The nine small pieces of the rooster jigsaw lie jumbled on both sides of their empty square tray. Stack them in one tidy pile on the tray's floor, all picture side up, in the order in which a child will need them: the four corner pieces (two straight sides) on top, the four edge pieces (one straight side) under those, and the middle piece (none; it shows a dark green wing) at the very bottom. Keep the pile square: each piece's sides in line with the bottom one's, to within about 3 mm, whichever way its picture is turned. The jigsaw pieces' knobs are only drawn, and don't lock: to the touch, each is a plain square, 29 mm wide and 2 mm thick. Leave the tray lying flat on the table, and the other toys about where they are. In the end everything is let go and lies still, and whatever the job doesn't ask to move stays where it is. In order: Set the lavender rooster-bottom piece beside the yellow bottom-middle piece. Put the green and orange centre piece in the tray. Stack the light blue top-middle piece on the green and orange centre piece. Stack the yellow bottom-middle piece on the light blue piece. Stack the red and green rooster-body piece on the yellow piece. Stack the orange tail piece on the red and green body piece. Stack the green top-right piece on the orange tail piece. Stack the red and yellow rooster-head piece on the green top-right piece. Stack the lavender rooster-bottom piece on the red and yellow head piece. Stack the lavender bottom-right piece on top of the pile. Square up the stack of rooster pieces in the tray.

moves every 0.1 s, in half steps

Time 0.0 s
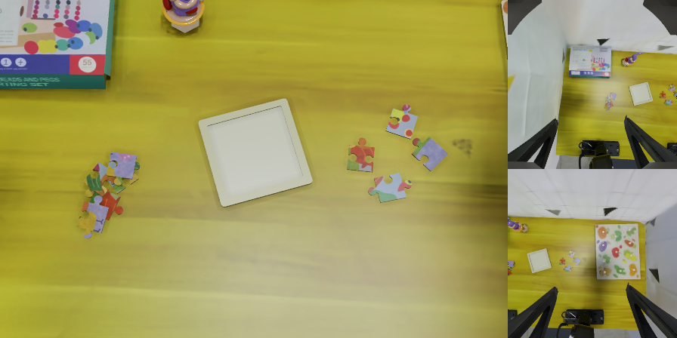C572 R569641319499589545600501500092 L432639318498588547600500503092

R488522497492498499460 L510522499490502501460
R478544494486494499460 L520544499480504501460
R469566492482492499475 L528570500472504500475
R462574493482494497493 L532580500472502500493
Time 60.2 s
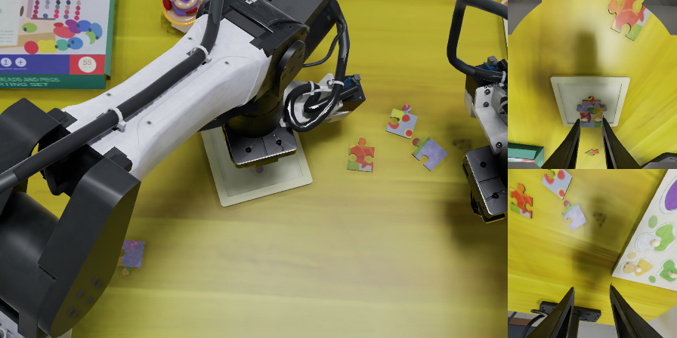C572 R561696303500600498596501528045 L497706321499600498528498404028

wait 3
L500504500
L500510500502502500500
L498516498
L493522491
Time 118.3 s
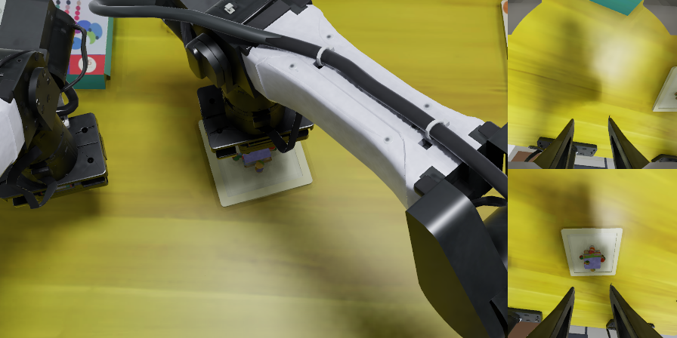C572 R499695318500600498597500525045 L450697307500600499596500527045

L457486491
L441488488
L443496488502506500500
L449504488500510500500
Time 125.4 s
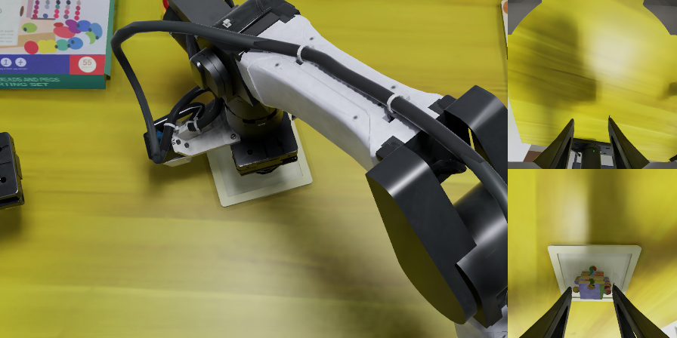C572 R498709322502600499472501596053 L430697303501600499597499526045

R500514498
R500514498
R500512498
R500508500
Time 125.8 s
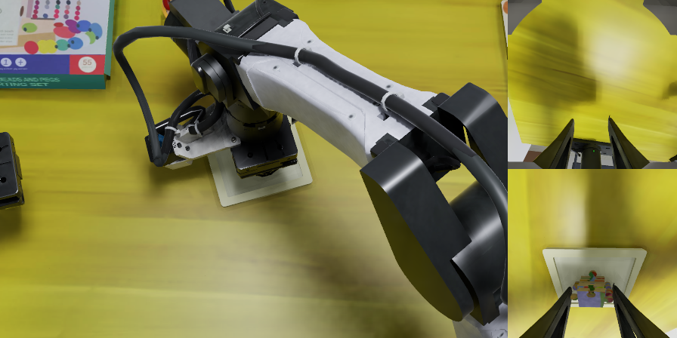C572 R499711322502600499472501596053 L430697303501600499597499526045

R500506498
hold
hold
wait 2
R500502500500502500495
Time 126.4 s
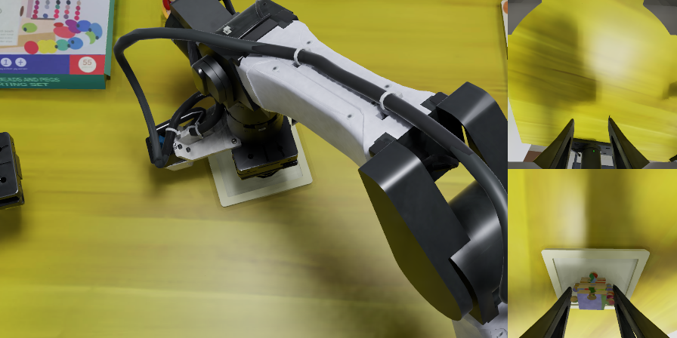C572 R499711322502600499472501596052 L430697303501600499597499526045

R500502500500502500495
R500500498500502500495
R500500498500500500495
R500500498500500500495
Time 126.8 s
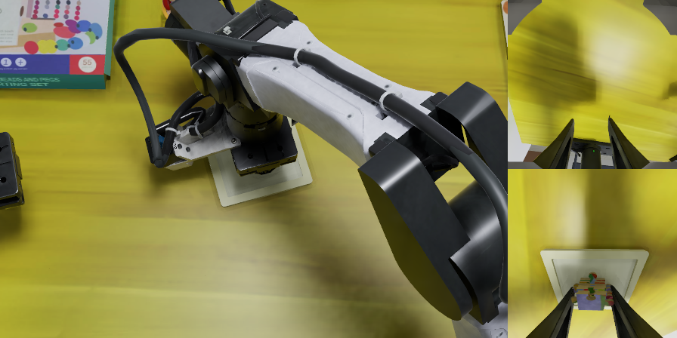C572 R499711322502600499472501596044 L430697303501600499597499526045

R500500498500500500495
R500500498500500500495
R500500498500500500495
R500500498500500500495
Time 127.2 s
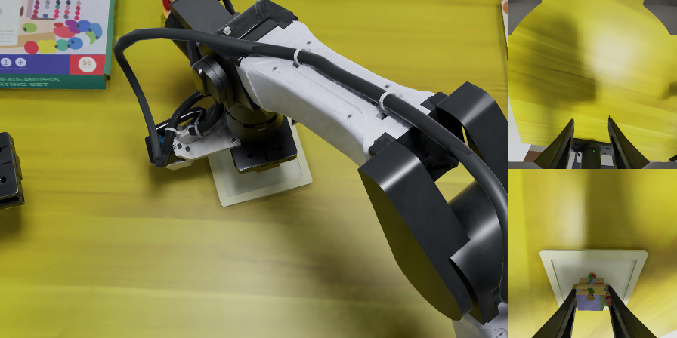C572 R498711323502600500472501596037 L430697303501600499597499526045

R502500498498500500495
R502500498498500500495
R500500498500500500495
R500500498500500500495
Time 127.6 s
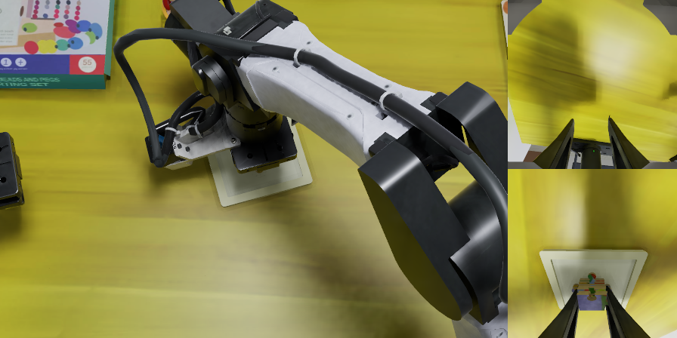C572 R498711323502600500472501596031 L430697303501600499597499526045

R500500498498500500495
R500500498498500500495
R500500500500500500495
R500500500500500500495
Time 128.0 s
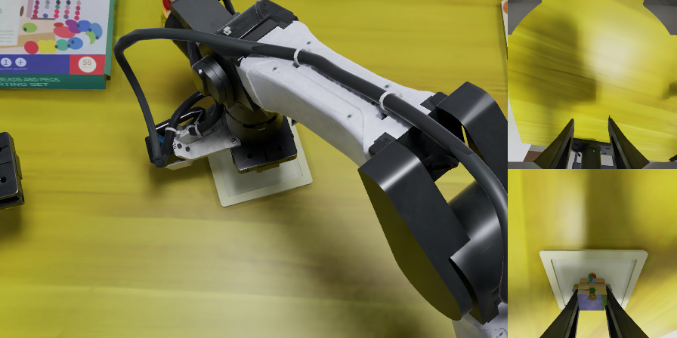C572 R498712323502600500472501596029 L430697303501600499597499526045

R500500500500500500509
hold
hold
hold
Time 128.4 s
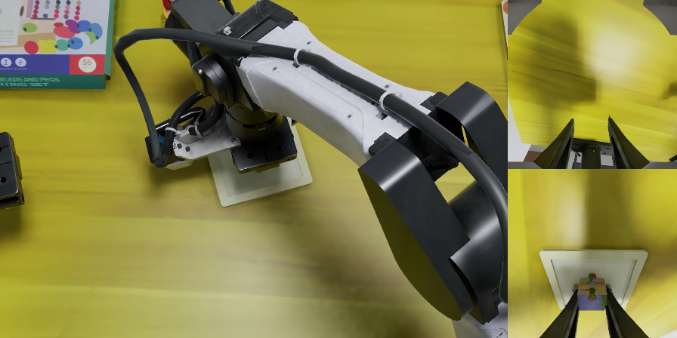C572 R498712323502600500472501596030 L430697303501600499597499526045

R500500500500500500534
R500500500500500500534
R500500500500500500517
hold
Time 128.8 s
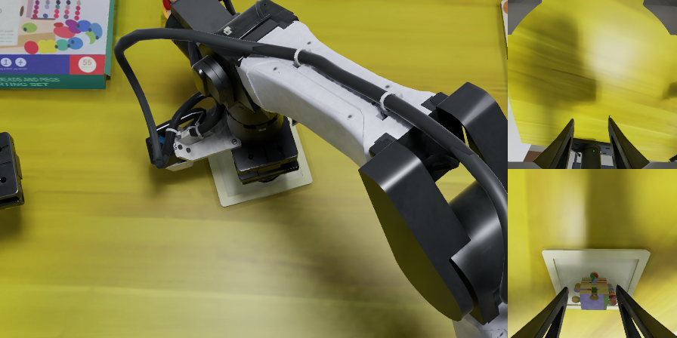C572 R499711322502600499472501596063 L430697303501600499597499526045

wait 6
R498496502
R498492504502500502500
R496488504504500502500
R496482506506500502500
R496478506506500504500
R495474508508500505500
R493468508510500507500
R493464510510500507500
R493460510511500509500
R491454511511500509500
R491450511513500509500
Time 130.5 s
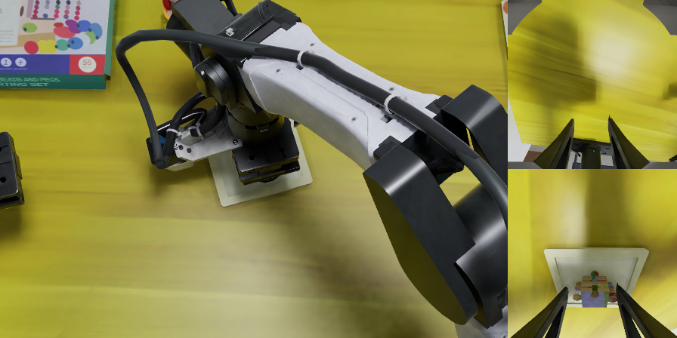C572 R499710322501600500472500596063 L430697303501600499597499526045

R489446513513500511500
R491440511506500502500
R491434509496500496500
R485440519
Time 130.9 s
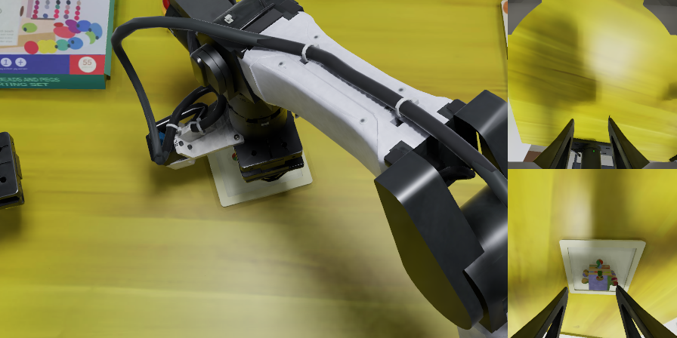C572 R499704321503600497472503596063 L430697303501600499597499526045

R478464526506500504500
R487482515
R491486511
R489480513506500504500
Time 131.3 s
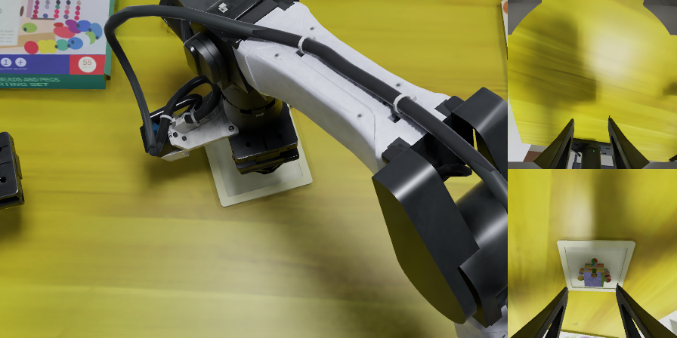C572 R499703322503600497472504596063 L430697303501600499597499526045

R489480515506500504500
R491482511
R493488508
R498494502
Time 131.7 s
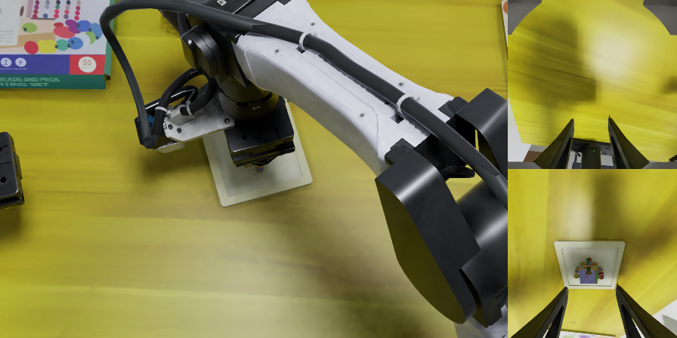C572 R497701324502600499472501596063 L430697303501600499597499526045

hold
hold
hold
hold
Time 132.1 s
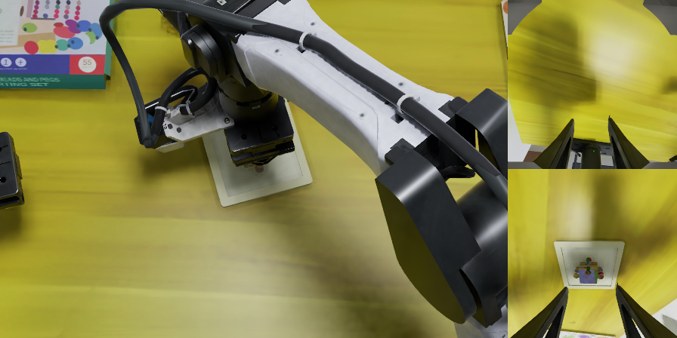C572 R497701324502600499472501596063 L430697303501600499597499526045

hold
hold
hold
hold
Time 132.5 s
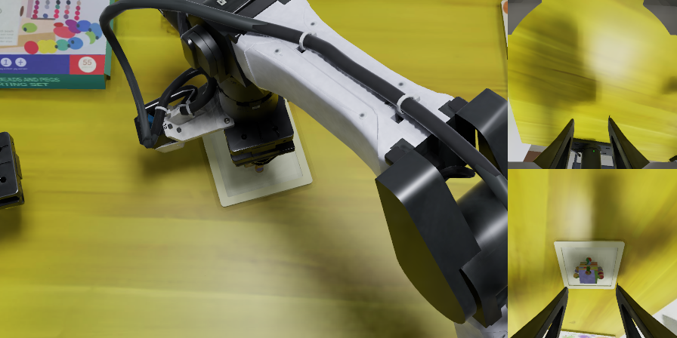C572 R497701324502600499472501596063 L430697303501600499597499526045

hold
hold
hold
hold
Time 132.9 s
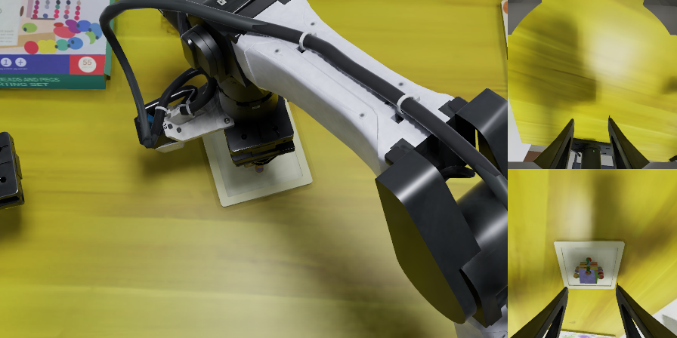C572 R497701324502600499472501596063 L430697303501600499597499526045

done
